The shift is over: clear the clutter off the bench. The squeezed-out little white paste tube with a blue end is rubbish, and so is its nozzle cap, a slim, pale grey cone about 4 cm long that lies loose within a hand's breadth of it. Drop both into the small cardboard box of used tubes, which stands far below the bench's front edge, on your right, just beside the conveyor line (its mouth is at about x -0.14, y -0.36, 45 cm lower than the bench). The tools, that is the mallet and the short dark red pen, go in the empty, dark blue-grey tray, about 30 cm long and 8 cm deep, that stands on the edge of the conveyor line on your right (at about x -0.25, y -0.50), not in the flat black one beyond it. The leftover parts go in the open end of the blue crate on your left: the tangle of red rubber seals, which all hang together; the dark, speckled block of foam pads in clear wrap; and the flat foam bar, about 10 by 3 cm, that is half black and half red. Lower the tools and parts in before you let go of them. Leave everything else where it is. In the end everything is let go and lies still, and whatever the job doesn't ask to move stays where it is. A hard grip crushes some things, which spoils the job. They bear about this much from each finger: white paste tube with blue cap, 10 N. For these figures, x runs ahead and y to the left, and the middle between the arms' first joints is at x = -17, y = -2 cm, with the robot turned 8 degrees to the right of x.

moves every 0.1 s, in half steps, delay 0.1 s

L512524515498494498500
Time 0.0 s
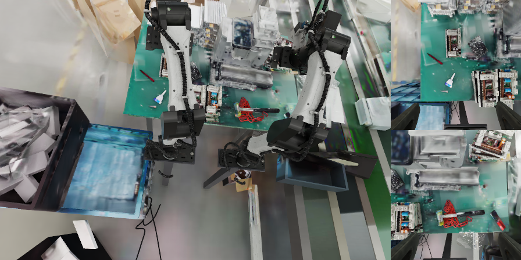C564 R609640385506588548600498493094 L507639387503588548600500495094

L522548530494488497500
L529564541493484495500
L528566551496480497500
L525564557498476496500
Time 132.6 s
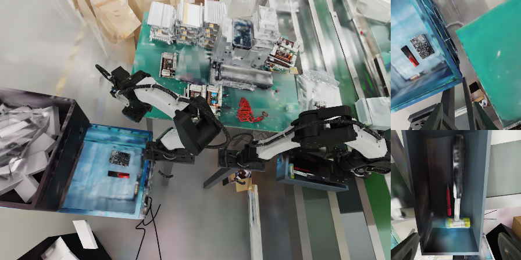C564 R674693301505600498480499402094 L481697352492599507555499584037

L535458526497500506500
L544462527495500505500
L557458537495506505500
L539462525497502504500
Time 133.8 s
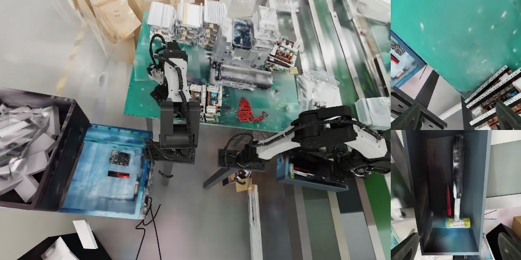C564 R674693301505600498480499402094 L510689368495600506569499572093

L543472509501498508500
L549472508501500508500
L568470510501504508500
L547472506501502506500
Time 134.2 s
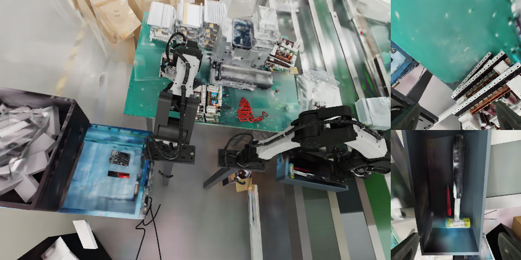C564 R674693301505600498480499402094 L523688371495600506574499567093

L545474505501498508500
L551476502501500508500
L569474504503504508500
L549476504503502506500
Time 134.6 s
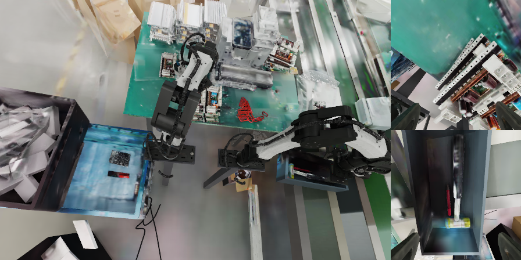C564 R674693301505600498480499402094 L535687372495600505577500564093

L547476504505500505500
L553476504505502505500
L573476503505506505500
L551476504505504507500
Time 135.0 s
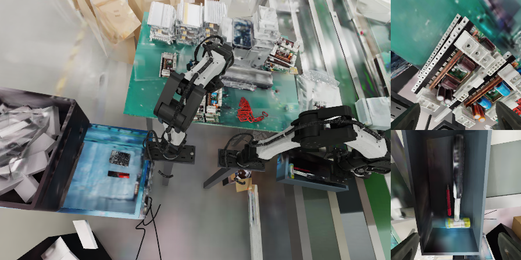C564 R674693301505600498480499402094 L546687372496600505580500560093

L549478506505502507500
L553478506505502505500
L569476506505506505500
L549478504505504505500
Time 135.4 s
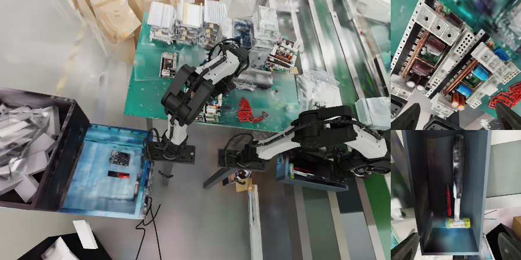C564 R674693301505600498480499402094 L558687373496600506582500557093

L549478504505504507500
L553478504503504508500
L571478505505508507500
L549480502505506507500
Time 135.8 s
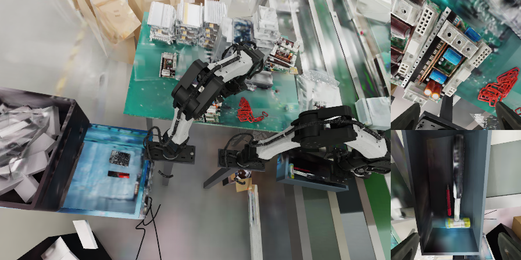C564 R674693301505600498480499402094 L571687374497600506585499553093

L544488499503506508500
L546492500503506508500
L565496502505510507500
L548494500505508507500
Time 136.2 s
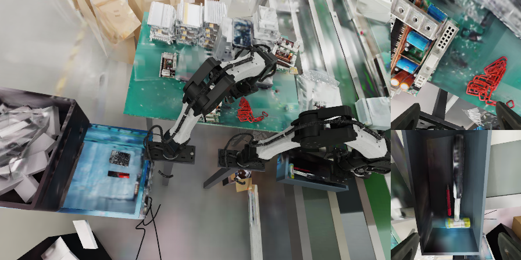C564 R674693301505600498480499402094 L582688373497600506587499549093

L544502499505510507500
L546510500505512505500
L555520501507514505500
L547516502507514505500
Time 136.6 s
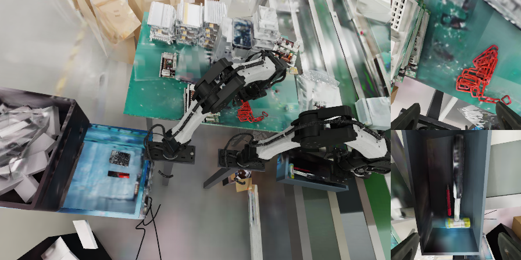C564 R674693301505600498480499402094 L591693372496600505590501543093

L541516505508512501500
L533512508510512499500
L529512508510512499500
L527512507508512501500
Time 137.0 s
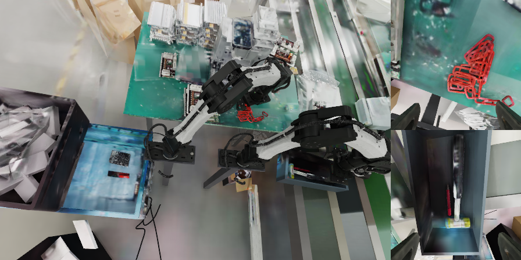C564 R674693301505600498480499402094 L596698371497600506592501539093

L521512507508512503500
L517508508508510503500
L515502510508510501500
L513500510508510501500
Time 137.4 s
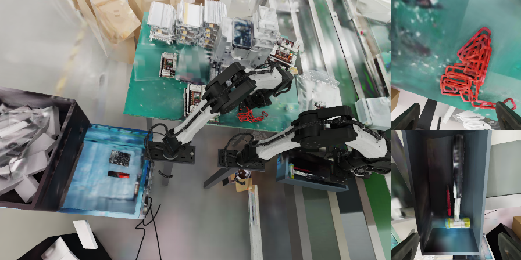C564 R674693301505600498480499402094 L599701370497600506593501537093

L513500508508512501500
L513502506508512503500
L509500507506510503500
L505496507506508503500
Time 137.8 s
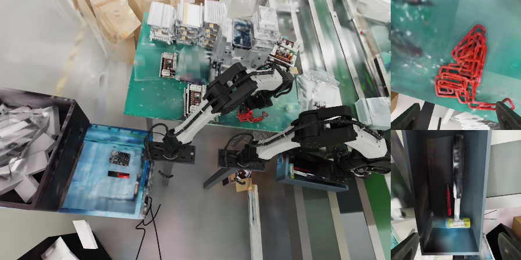C564 R674693301505600498480499402094 L601703370498600506594500535093

L501492510506508503500
L501490510508508503500
L501490510506508503500
L499490508506506503500
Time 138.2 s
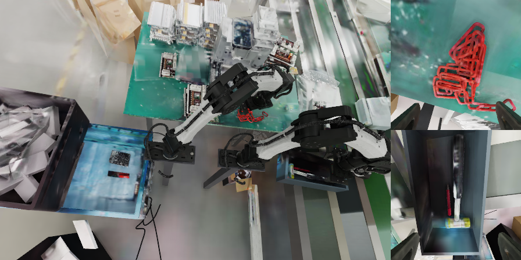C564 R674693301505600498480499402094 L601704370498600507594500534093

L499490508506506503500
L499490506504504503500
L499492504
L496496500
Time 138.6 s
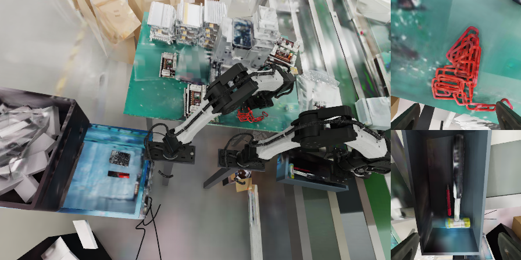C564 R674693301505600498480499402094 L602702372498599510595498532093

L492502497
L491502495
L495502495
hold
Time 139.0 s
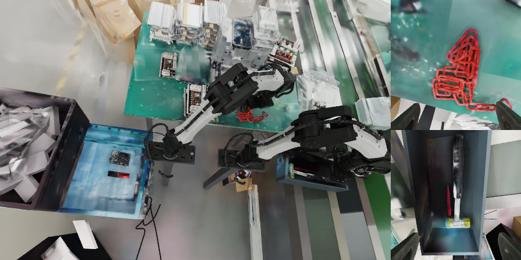C564 R674693301505600498480499402094 L601702371496599509595500532093

hold
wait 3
L498530500
L496560499500502500500
L494564499
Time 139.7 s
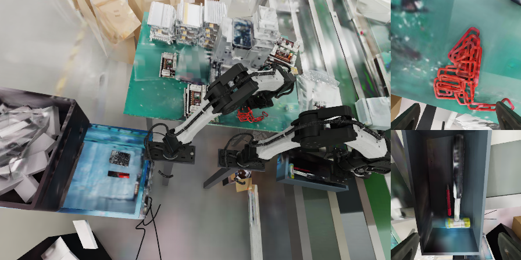C564 R674693301505600498480499402094 L601704371496599509595501532093

L498570500
L507564505503502496500
L509546507503502494500
L507530505503502494500
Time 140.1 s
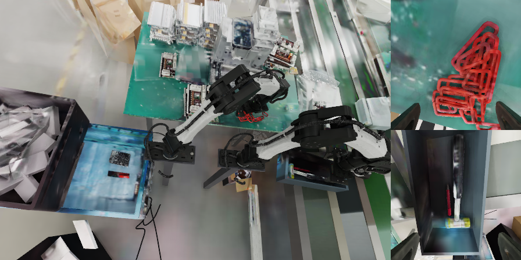C564 R674693301505600498480499402094 L599713370494599508595503531093

L507514505503502494500
L504510503
L502508502
L500508502
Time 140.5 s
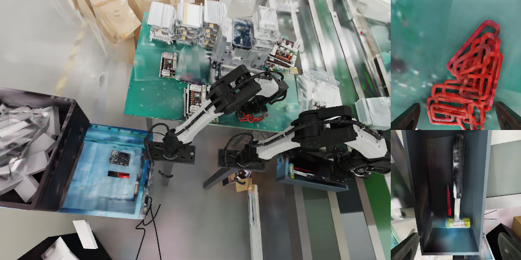C564 R674693301505600498480499402094 L600715370496599509595501531093

L500506502502500498493
L498506500502500498493
L498506500500500498486
L494504499500500500486
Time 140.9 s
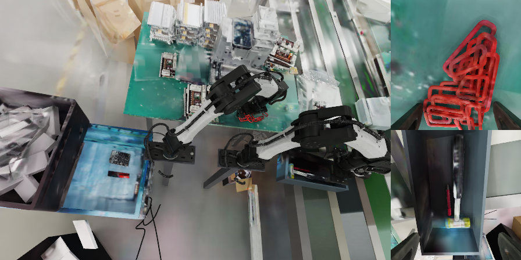C564 R674693301505600498480499402094 L601715371497599510595500531082

L496504500500500500486
L498502500500498500486
L498502500500498500486
L498502500498498500486
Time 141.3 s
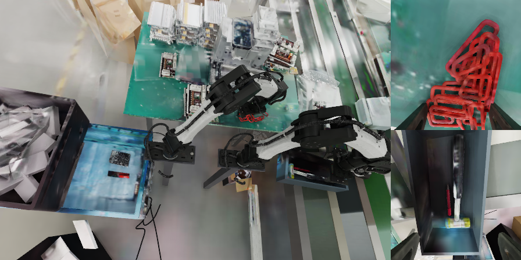C564 R674693301505600498480499402094 L601715371497599510595500531074

L498502500498498500493
L498502500500498500493
L498476500500498500493
L496450500
